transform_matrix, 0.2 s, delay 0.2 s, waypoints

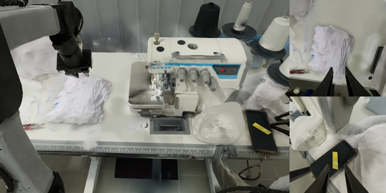R 262 -386 67, 50 52 -70, 71 -71 -2, 36. L 394 241 134, 29 5 -95, 19 -98 1, 30. Camera -79 4 560, 66 3 -75, 4 -100 -1
right matrix: 0.501 0.706 0.500 0.262 0.483 -0.708 0.515 -0.386 0.718 -0.017 -0.696 0.067; gripper: 0.036
left matrix: 0.936 0.194 0.293 0.394 0.188 -0.981 0.050 0.241 0.297 0.008 -0.955 0.134; gripper: 0.030

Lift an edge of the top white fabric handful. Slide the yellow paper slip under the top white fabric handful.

right matrix: 0.453 0.730 0.512 0.264 0.467 -0.683 0.561 -0.388 0.760 -0.015 -0.650 0.063
left matrix: 0.934 0.205 0.293 0.403 0.196 -0.979 0.061 0.239 0.300 0.001 -0.954 0.124
